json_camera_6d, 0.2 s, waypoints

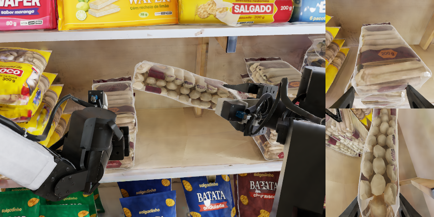R 137 -19 621, -69 -29 66, 18 -96 -23, 50. L -134 54 679, -2 -27 96, 100 -2 2, 74. Camera 534, 0 -85 -52
{"right": {"position": [0.137, -0.019, 0.621], "rotation": [-0.698, 0.044, -0.715, 0.177, -0.957, -0.231], "gripper": 0.050}, "left": {"position": [-0.134, 0.054, 0.679], "rotation": [-0.017, -0.963, -0.268, 1.000, -0.022, 0.018], "gripper": 0.074}}

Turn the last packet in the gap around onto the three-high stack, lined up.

{"right": {"position": [0.137, -0.019, 0.622], "rotation": [-0.695, 0.045, -0.717, 0.172, -0.959, -0.227], "gripper": 0.044}, "left": {"position": [-0.136, 0.053, 0.678], "rotation": [-0.006, -0.962, -0.272, 1.000, -0.014, 0.028], "gripper": 0.074}}
